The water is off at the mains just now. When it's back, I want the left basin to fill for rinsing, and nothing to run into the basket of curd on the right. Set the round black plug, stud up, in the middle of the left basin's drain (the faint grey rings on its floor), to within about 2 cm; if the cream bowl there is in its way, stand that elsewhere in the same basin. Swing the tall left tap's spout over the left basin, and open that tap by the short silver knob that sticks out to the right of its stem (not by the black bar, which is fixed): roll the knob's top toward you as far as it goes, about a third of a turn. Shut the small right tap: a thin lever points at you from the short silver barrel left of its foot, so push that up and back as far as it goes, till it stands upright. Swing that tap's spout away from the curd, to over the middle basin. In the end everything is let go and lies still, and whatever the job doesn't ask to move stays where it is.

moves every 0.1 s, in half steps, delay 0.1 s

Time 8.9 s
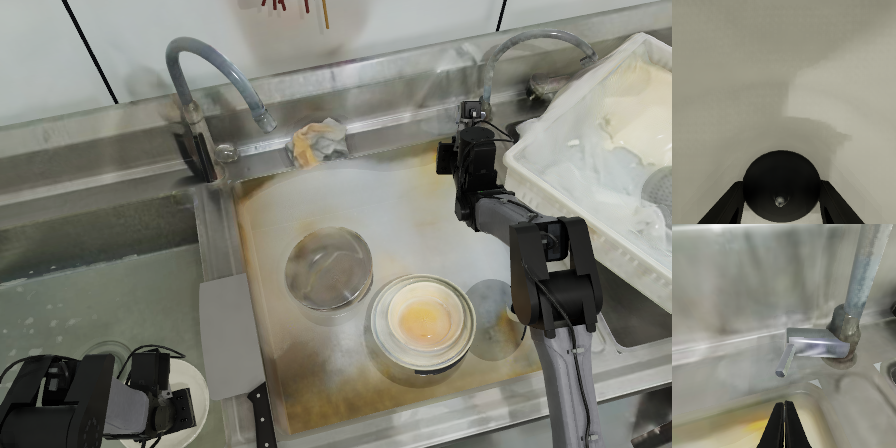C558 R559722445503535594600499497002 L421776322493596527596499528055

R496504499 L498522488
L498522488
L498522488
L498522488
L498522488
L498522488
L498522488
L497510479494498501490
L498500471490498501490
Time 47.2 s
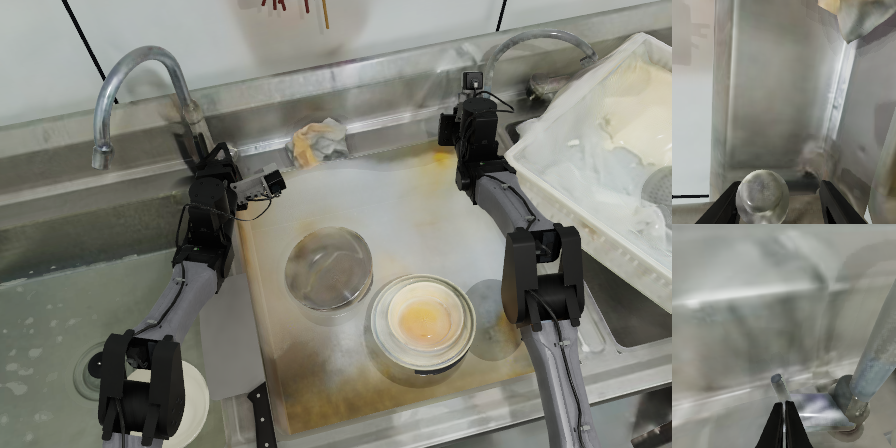C558 R561716458503531595600499497003 L447713426500512599517598488057

R499492504 L492712436445502505500
R500492502 L495638461469502502500
R500494502 L497570473488502500500
R498494502 L502508486504502499500
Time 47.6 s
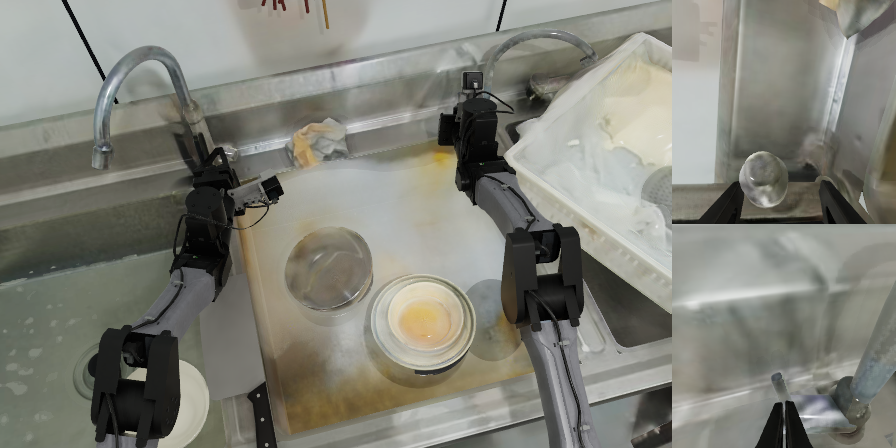C558 R561716459503530595600499497003 L446713423499507600517598493057

R500494502 L503474492506502499513
R500494502 L504442497508502499513
R500492502 L506438501506502499507
R500492502 L506438501506504499500
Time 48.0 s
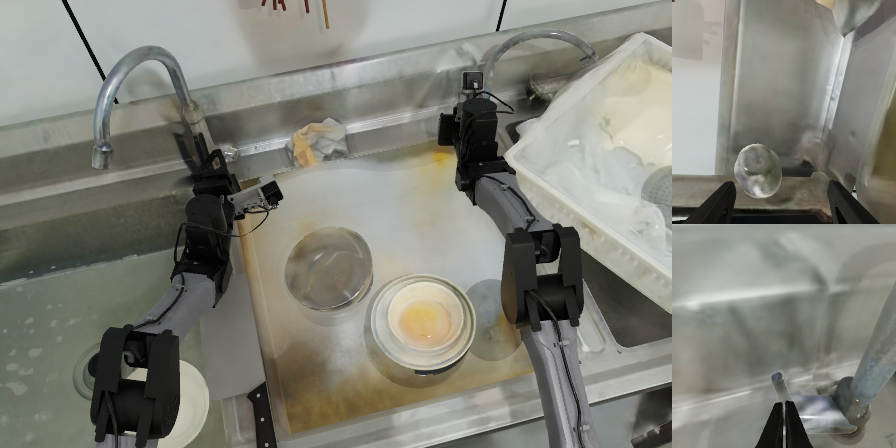C558 R561716459503530595600499497003 L446714423499506600517598494069

R500494500 L506438501506504499500
R500492500 L506438501506502499500
R500494500 L506438501506502499500
R498494500 L506438501506502499500
R500494500 L506438501506504499500
R500494500 L506438501506504499500
R500494500 L506444501506502499500
R500494500 L506456499
